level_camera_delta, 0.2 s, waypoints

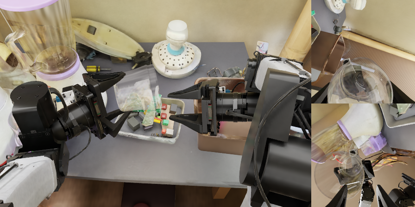R 40 468 362, -95 23 19, 9 82 -56, 46. L -67 447 380, 76 10 65, -14 -94 31, 82. Camera 665, 0 78 62, 100 0 0

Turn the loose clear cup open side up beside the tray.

R496501502500500499494 L500500500500500500494
